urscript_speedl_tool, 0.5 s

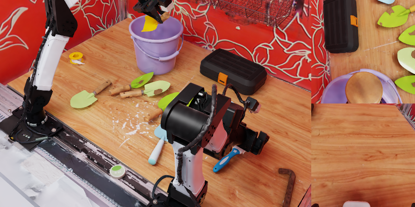R 304 788 771, 70 44 57, 67 -13 -73, 92. L 23 571 1098, 58 82 -1, -64 44 -63, 21. Camera 856, 0 66 75, 100 -1 0

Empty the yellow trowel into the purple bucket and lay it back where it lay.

speedl(in_tool([0.000, 0.000, 0.000, 0.00, 0.00, 0.00]), a=5) # right
rq_move(0) # right
speedl(in_tool([0.024, 0.122, 0.050, -0.16, -0.40, -0.56]), a=5) # left
rq_move(230) # left
